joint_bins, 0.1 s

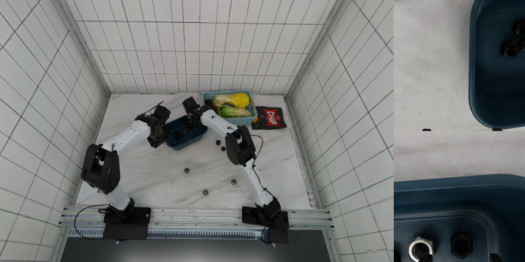R joints 43 142 124 -46 4 9, 475 32 48, 38 20 -90, 44 -90 -1, 44. L joints -24 95 72 -53 -4 -55, 326 169 122, 26 -5 -97, 50 -85 17, 41. Camera -180 -4 992, 55 1 -84, 1 -100 0

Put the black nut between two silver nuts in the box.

127 123 130 120 128 129 121 128 128 128 128 128 128 117
